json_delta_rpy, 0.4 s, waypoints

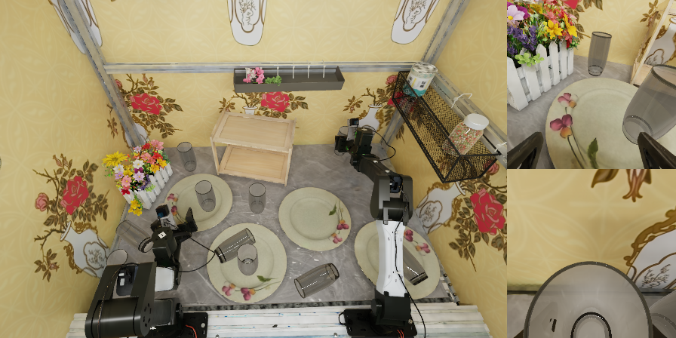R 708 -352 92, 93 3 -37, 3 -100 -1, 65. L 327 331 104, 97 10 -22, 13 -98 14, 91. Camera -125 61 887, 64 0 -77, -2 -100 -1

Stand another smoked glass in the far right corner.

{"right": {"position": {"x": 0.3, "y": -4.3, "z": -1.0}, "rotation": {"roll": -0.2, "pitch": -0.1, "yaw": -1.4}, "grip": 0.27}, "left": {"position": {"x": 0.1, "y": 0.0, "z": 0.2}}}
